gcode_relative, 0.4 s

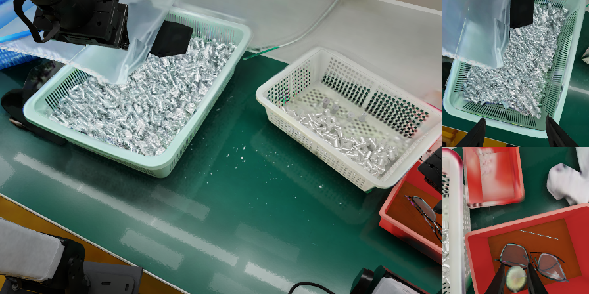R 212 -378 106, 36 -39 -85, -75 -67 -1, 22. L 310 196 275, 45 -5 -89, -9 -100 1, 62. Camera -105 -29 611, 57 6 -82, 10 -99 0

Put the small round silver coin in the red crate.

T1 G91 G1 X-10.6 Y-18.9 Z-42.3 A1.0 B1.8 C-2.5 S0.0
T2 G91 G1 X0.0 Y0.0 Z0.0 A0.0 B0.0 C0.0 S61.8
